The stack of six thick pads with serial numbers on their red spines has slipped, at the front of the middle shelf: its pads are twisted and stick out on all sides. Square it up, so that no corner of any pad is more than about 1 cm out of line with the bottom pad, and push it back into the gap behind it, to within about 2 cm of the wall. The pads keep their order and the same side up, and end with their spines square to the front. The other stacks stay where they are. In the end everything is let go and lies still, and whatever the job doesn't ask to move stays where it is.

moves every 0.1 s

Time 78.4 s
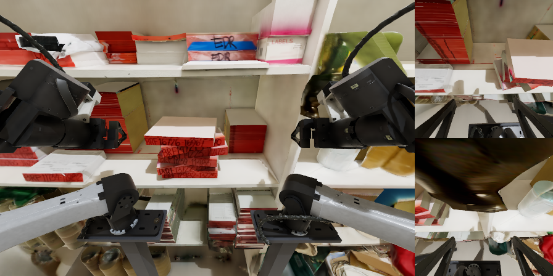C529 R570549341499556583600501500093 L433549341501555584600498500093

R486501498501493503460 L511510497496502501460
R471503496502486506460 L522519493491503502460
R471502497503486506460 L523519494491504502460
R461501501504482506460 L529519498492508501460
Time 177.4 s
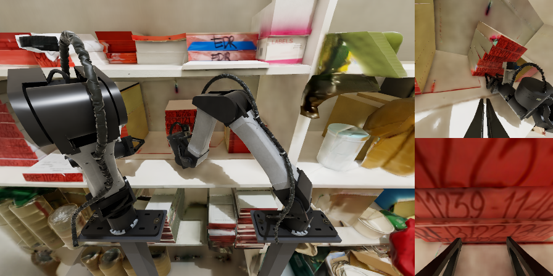C529 R477601416501527596600499499074 L437575379545522587584457467006

R519462551511506512500
R524461560511507513500
R520462558511506513500
R525461562511507513500
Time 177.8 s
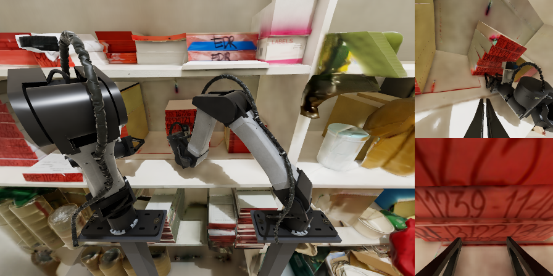C529 R477602417501527596600499499074 L437575379545522587584457467006

R520461557511506513500
R526458564512507514500
R521461559511506512500
R527458564512507513500
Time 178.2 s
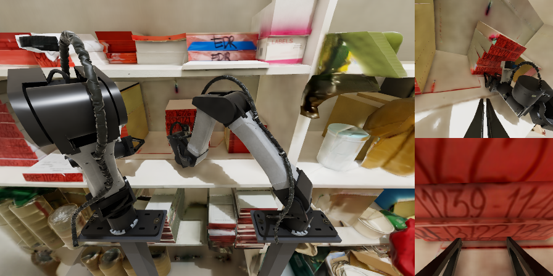C529 R476602417501527596600500499074 L437575379545522587584457467006

R522460558512506512500
R528458570512507512500
R525461565511506511500
R531461561511508511500
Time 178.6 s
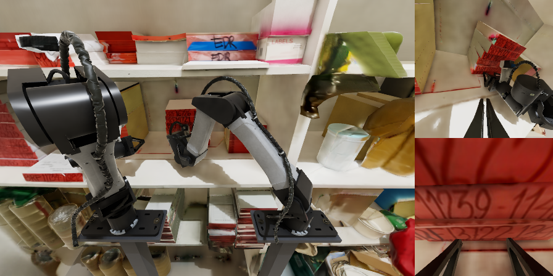C529 R475602419500527596600501499074 L437575379545522587584457467006

R525461557511506511500
R525461553511506511500
R525460551511506511500
R525459550511506511500
R525459549511506511500
R525458547511506511500
R525458547511506511500
R525458545511506511500
R525457542511506511500
R524457539511506511500
R500500500500500500500
hold
R503499502
R503498503
R503499503
R503498503
R503498503
R503498503
R503499503
R503498503
R503498503
R502498503
R500496489501500499500
R498493478
R498492472502500498500
R499484473506499498500
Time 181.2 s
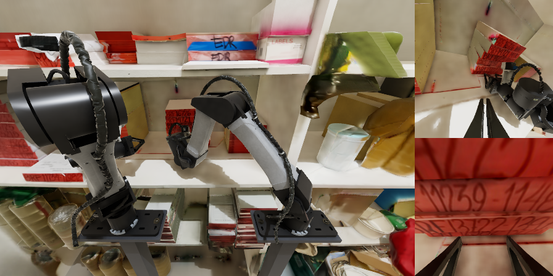C529 R476602415502526597600500498074 L437575379545522587584457467006

R499476476510498499500
R502470488512498499500
R504464498514498500500
R501466505512498502500
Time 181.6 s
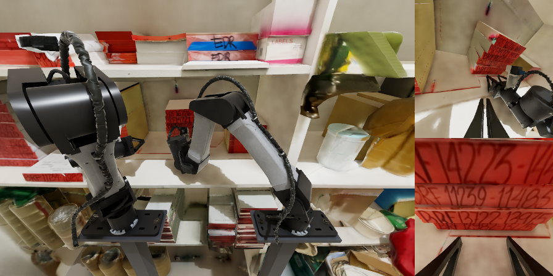C529 R476598412500518598600497501074 L437575379545522587584457467006

R500472507509499503500
R499480504506499502500
R499485503504499502500
R498487501503499502500
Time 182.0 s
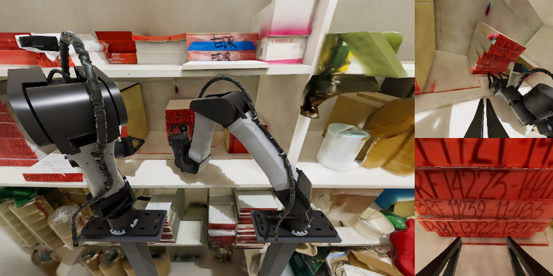C529 R477595413500514599600497501074 L437575379545522587584457467006

R497488500502499502500
R497488500502499502500
R498489500502499502500
R498489500502499502500
R498489500502499503500
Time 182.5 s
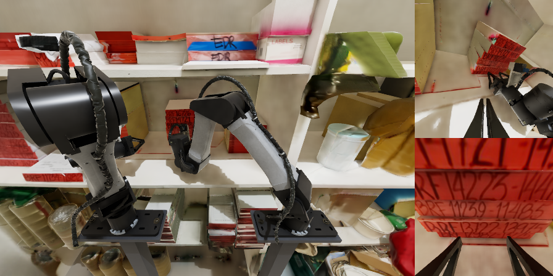C529 R476595413499514599600497501074 L437575379545522587584457467006

R498490500502499502500
R499492500
R500495500
hold
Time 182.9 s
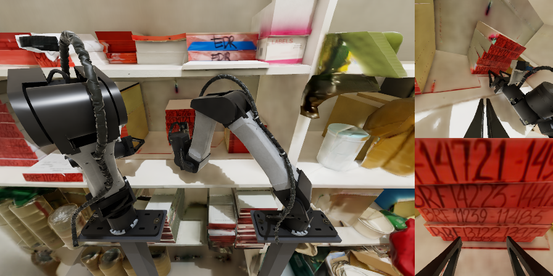C529 R476592413498511599600500502074 L437575379545522587584457467006

R501502499
R501502499
R501502499
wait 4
R500504502499501500500
R500507506
R504503510499502501500
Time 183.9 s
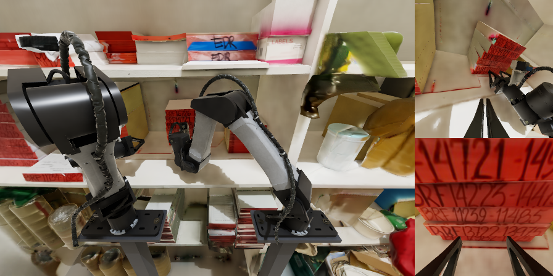C529 R476592413498512599600499502074 L437575379545522587584457467006

R507499513500503502500
R511497515501505503500
R512493515502505504500
R512490516502506505500
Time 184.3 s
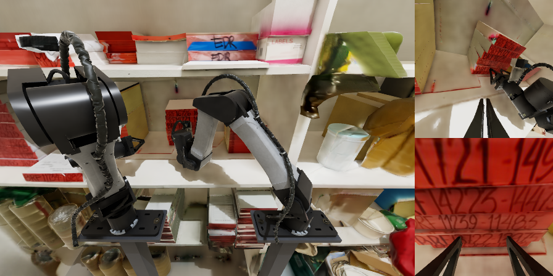C529 R479592416501511599600500499074 L437575379545522587584457467006

R514488519503507505500
R513489523503507505500
R513490527503506504500
R513490530503506504500
R513491534502506504500
R515490539503507504500
R518491543503508505500
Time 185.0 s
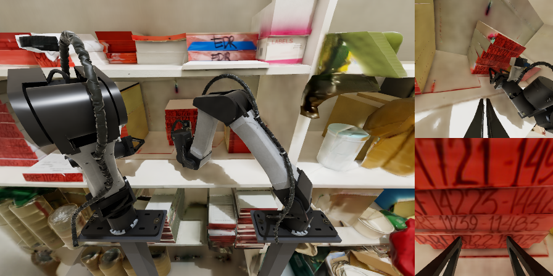C529 R479591417501512599600499499074 L437575379545522587584457467006

R519491546503508505500
R519490548503507505500
R520490549503508505500
R521489549504508505500
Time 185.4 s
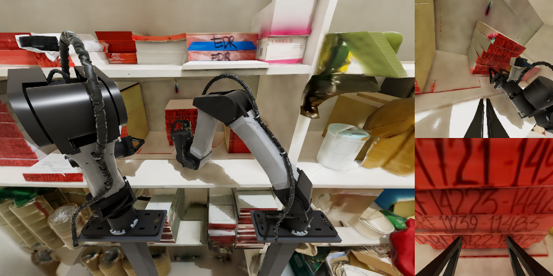C529 R479592417501512599600499499074 L437575379545522587584457467006

R522489548504508506500
R521490546503508505500
R521490545503507505500
R521491544503507505500
R521491544503507505500
R521491544503507505500
R521491543503507505500
R521491541503507505500
R521491540503507505500
R500500500500500500500
hold
R503500502
R503500503
R503500503
R503500503
R502500502
R503500502
R502500502
R502500502
R502500502
R502500502
R502500502
R502500502
R502500502
R502500502
R493502492
R484503482500502500500
R484503482
R479505484500504499500
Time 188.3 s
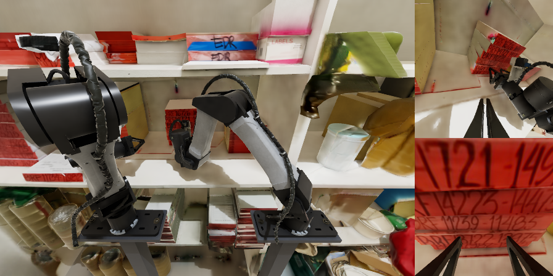C529 R478591416504511599600500496074 L437575379545522587584457467006

R472508486500503499500
R471511488500503499500
R474519487499503497500
R483525487497502495500
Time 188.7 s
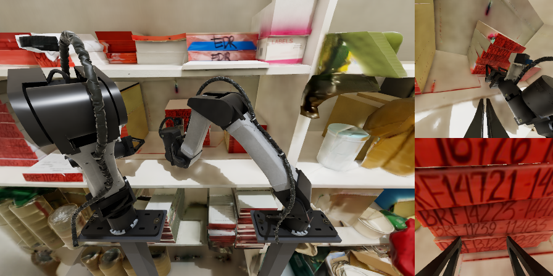C529 R471587416507508599600503493074 L437575379545522587584457467006

R486525489497502495500
R487522492497501496500
R485521494498501496500
R484521493498500496500
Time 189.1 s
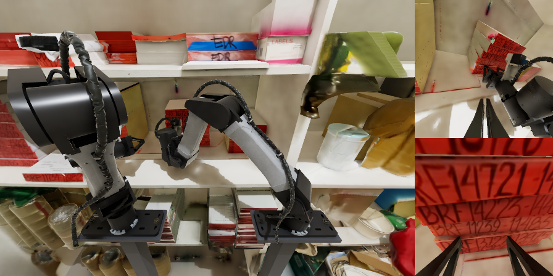C529 R469588416511508599599501489074 L437575379545522587584457467006

R484521495497499496500
R483521496497498496500
R483521495497498496500
R484521495497497497500
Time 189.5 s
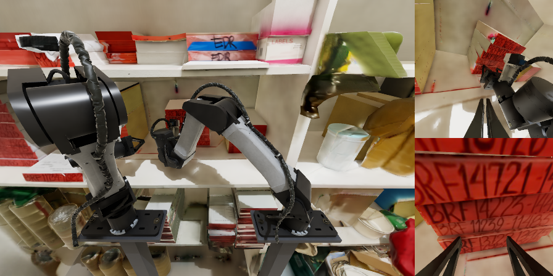C529 R468588416514508599599501486074 L437575379545522587584457467006

R486521496497496497500
R487521496497495497500
R486521496497495497500
R487521496497495497500
R487521496497495497500
R486521496497495497500
R487521496497495497500
R486522489497495497500
R486522483497495497500
R486523479497495497500
R488523480497496497500
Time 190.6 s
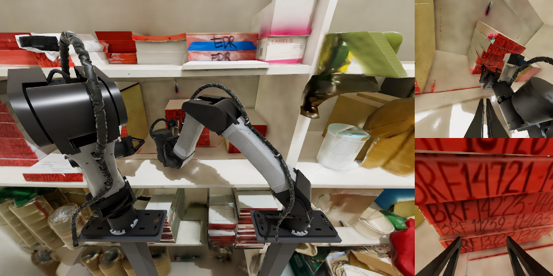C529 R467589416514508599599501486074 L437575379545522587584457467006

R487526482496495496500
R486528485496495496500
R487530488496495495500
R486531489496495495500
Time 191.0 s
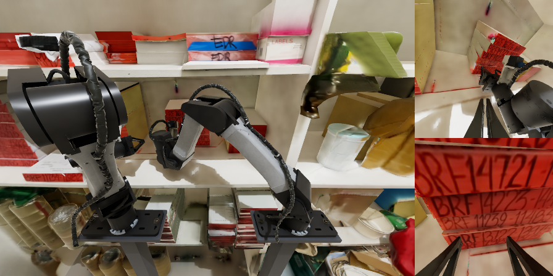C529 R466590415512509599599500488074 L437575379545522587584457467006

R485531489496495495500
R484529490497495495500
R485524490497495496500
R486522489498496497500
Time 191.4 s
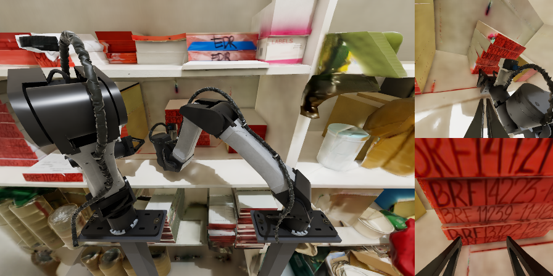C529 R465593415511510599599499489074 L437575379545522587584457467006

R488520489498496497500
R488519489498497497500
R489519489498497497500
R489519489498497497500
R491518489498497497500
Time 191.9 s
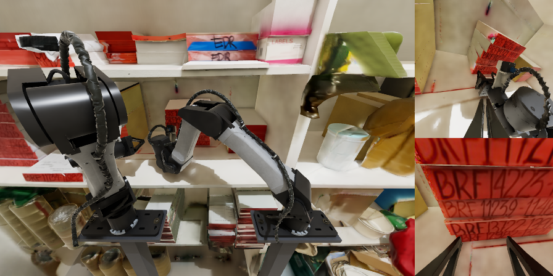C529 R464596414510511599600497491074 L437575379545522587584457467006

R493512492498498498500
R497504496
hold
hold
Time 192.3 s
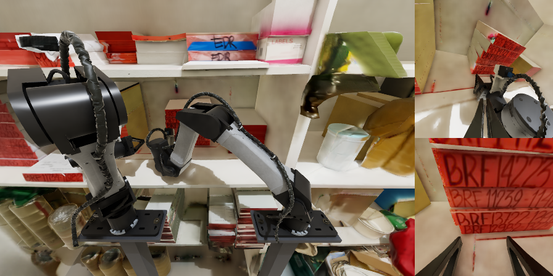C529 R462598412508512599600496492074 L437575379545522587584457467006

hold
R506491506501501500500
R512482511502503501500
R511482513502502501500
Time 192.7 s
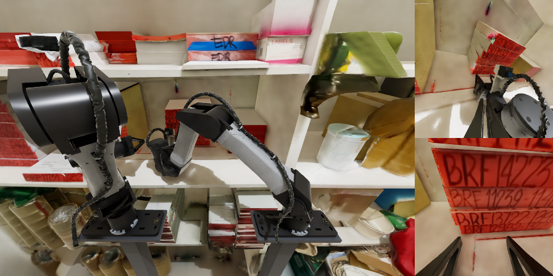C529 R462598412508512599600496492074 L437575379545522587584457467006

R509483513502502501500
R508483514502502501500
R506483512502501502500
R503483509502501502500
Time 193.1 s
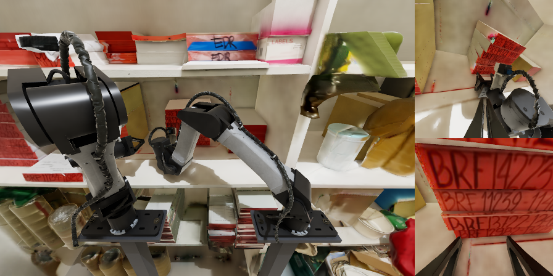C529 R464598415509512599600496491074 L437575379545522587584457467006

R502483507502500502500
R502483506502501502500
R502483506502501502500
R502483506502501502500
R501483506502501502500
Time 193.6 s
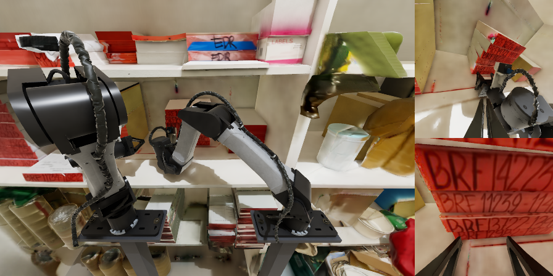C529 R465598415510512599599495491074 L437575379545522587584457467006

R501485504502500502500
R499488502
R498494500
R499497500
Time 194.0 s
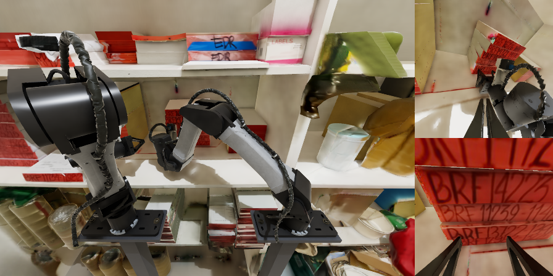C529 R465595416510511599599495491074 L437575379545522587584457467006

R499498500
R500498500
R500498500
R499498500
R500498500
R500498500
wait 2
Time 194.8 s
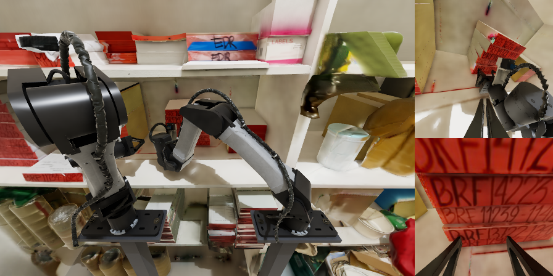C529 R464594416509510599600497491074 L437575379545522587584457467006

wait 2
R505500503500502500500
R509499509
R517498516500505500500
R524497523501508500500
R532496529501510500500
R539496535501513500500
R545495541501515501500
R550494546502517501500
R551495548502516501500
R555494551502518501500
R555494552502518501500
R555494553502518501500
R555494554502518501500
R555494555502518501500
R555494556502518501500
R556495556502518501500
R556495557502517501500
R556494557502517501500
R556495557502517501500
R556495557502517501500
R556495558502518501500
R556495558502517501500
R556495558502517501500
R500500500500500500500
hold
R505500504
R506500505
R508498508
R510497514500502501500
R512495520501502502500
R515492527501502503500
R518491532502503504500
R519489537502503505500
R521487542502503506500
R523486546503503506500
R523486548503503506500
R522486550503503506500
R522486552503503506500
R522486554503503506500
R521486555503503506500
R521486557503503506500
R521486558503503506500
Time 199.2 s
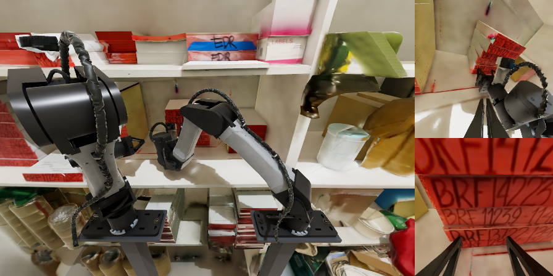C529 R464594417508510599600497492074 L437575379545522587584457467006

R522487559503503506500
R524487562503504506500
R524487562503504506500
R526488566503506506500
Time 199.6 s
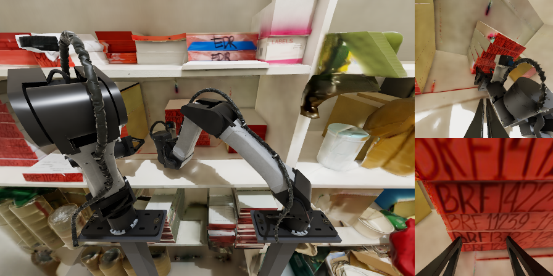C529 R462593419505511599600498495073 L437575379545522587584457467006

R528490565503506506500
R534490576503508506500
R530491571503507505500
R535488589504509507500
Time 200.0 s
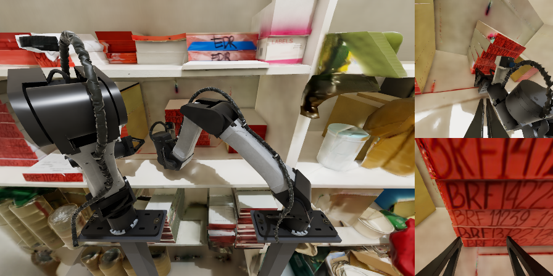C529 R461593417503511599600498498074 L437575379545522587584457467006

R534490585503509506500
R500500500500500500500
R500500500500500500500
R508499500
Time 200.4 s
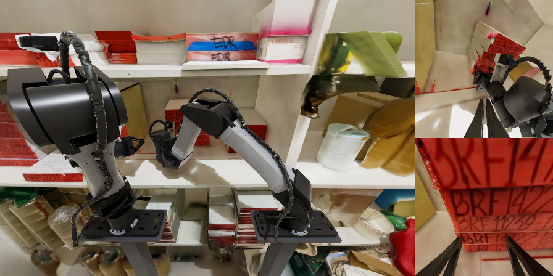C529 R460592419503510599600501497074 L437575379545522587584457467006

R506498499
R505500498
R503503499
R503508499499500497500
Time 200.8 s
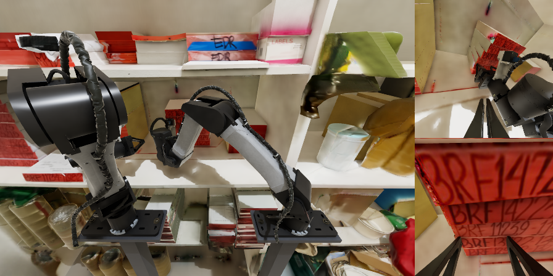C529 R461589419503509600600503497074 L437575379545522587584457467006

R503509499498500497500
R502509499498500497500
R501507499498500497500
R501507500499500497500
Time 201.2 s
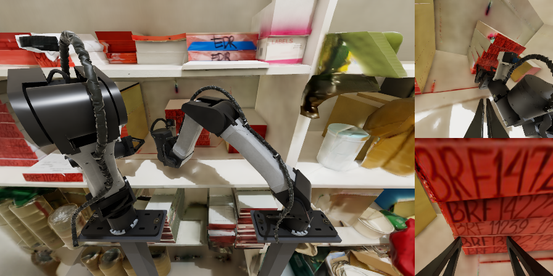C529 R461590418503509600600502497074 L437575379545522587584457467006

R501506500
R501506500
R501506500
R502501489500501498500
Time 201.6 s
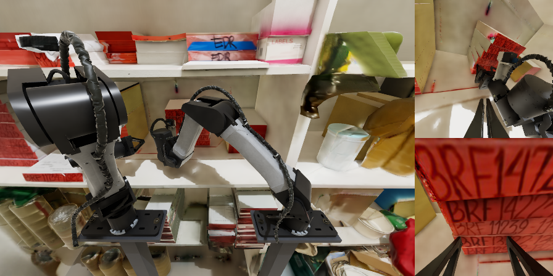C529 R462590418503509600600501497074 L437575379545522587584457467006

R504497479501501498500
R508486476504502498500
R508468479508503500500
R506452487512503503500
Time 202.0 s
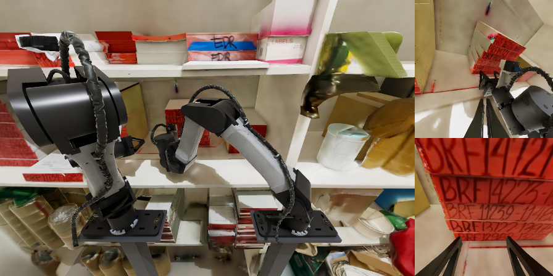C529 R466592413505509599600493495074 L437575379545522587584457467006

R508446495513504505500
R508453504512504504500
R508462510510503503500
R504473508507502503500
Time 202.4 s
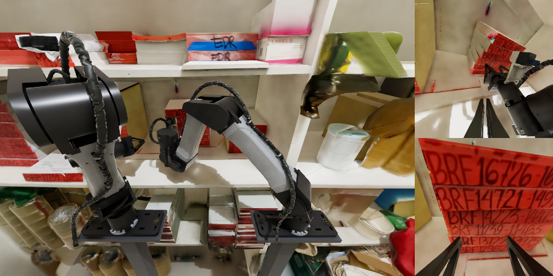C529 R468582413507500600600493493074 L437575379545522587584457467006

R502479507505502504500
R499482503504501504500
R496484501504500505500
R496485500503500505500
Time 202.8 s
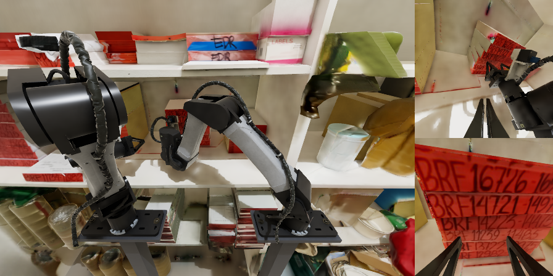C529 R469581415509499600599493491074 L437575379545522587584457467006

R496485501503500505500
R496488500503500504500
R498490500502500503500
R499493500
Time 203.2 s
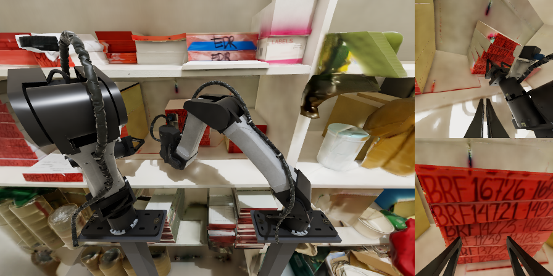C529 R468578415509497600600496491074 L437575379545522587584457467006

R500496500
R500497500
hold
hold
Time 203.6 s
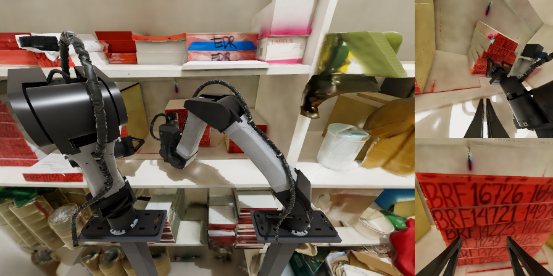C529 R468577415509496600600497491074 L437575379545522587584457467006

hold
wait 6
R497502503
R494502506
R499502510500501500500
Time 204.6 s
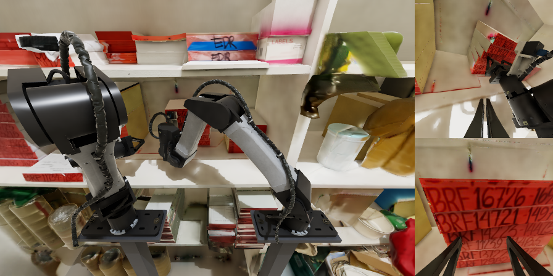C529 R467575416509496599600498491074 L437575379545522587584457467006

R506506511499503499500
R509511509498503498500
R512512511498504497500
R515513513498505497500
R517513515498506497500
R518513518498506497500
R519513520498507497500
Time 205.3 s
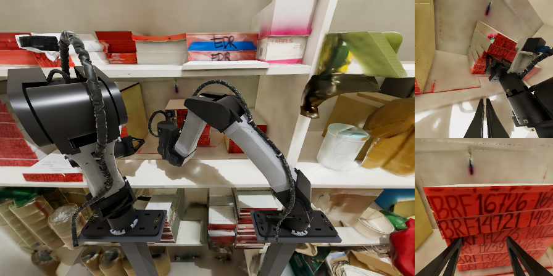C529 R466575416509495599600499491074 L437575379545522587584457467006

R519513520497507497500
R519513521498506497500
R519513522498506497500
R518513524498506497500
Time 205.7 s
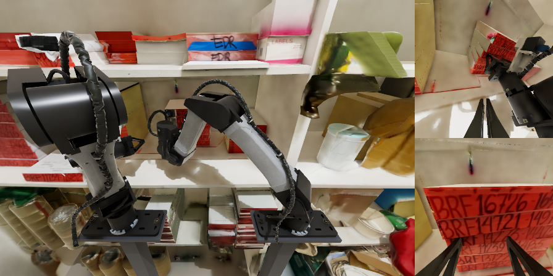C529 R466574417510495599600499490074 L437575379545522587584457467006

R518513525498506497500
R518513524498506497500
R519514522498506498500
R520515521499506498500
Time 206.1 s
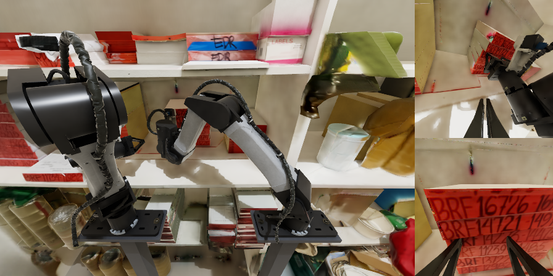C529 R466574418510496599599498490074 L437575379545522587584457467006

R520515521499506498500
R520515521498506498500
R520515521498506498500
R520515521498506498500
R520515521499506498500
R513511508499504498500
R508508498500502499500
R504506490500501500500
R502504485500500500500
R500504484
R499495484503501500500
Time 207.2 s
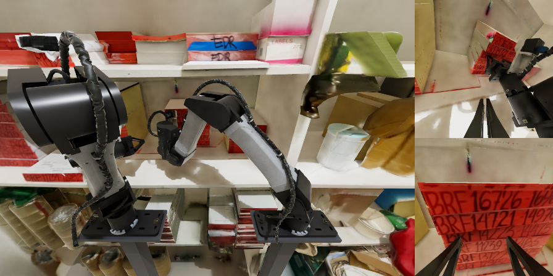C529 R467575416512496599599497488074 L437575379545522587584457467006

R498487483505502500500
R501485492506503500500
R503486502505504500500
R503491506503503500500
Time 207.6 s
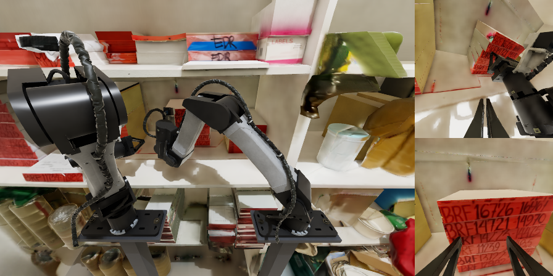C529 R466569413514491599599499486074 L437575379545522587584457467006

R502498504
R502506502
R502508501
R502508501
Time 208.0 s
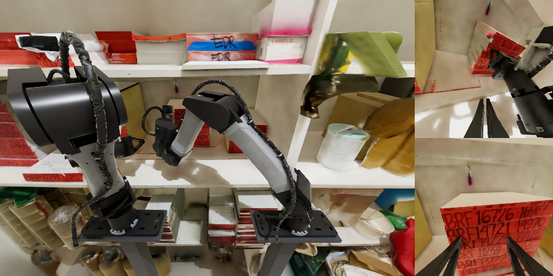C529 R466568414515490598599499485074 L437575379545522587584457467006

R502508502
R502508501
R501508501
R500509501
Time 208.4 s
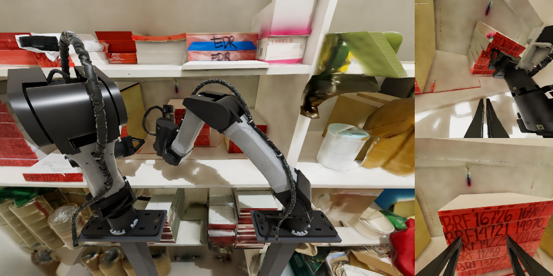C529 R467567414515490598599500484074 L437575379545522587584457467006

R500509500
R500509500
R500506500
R500503500
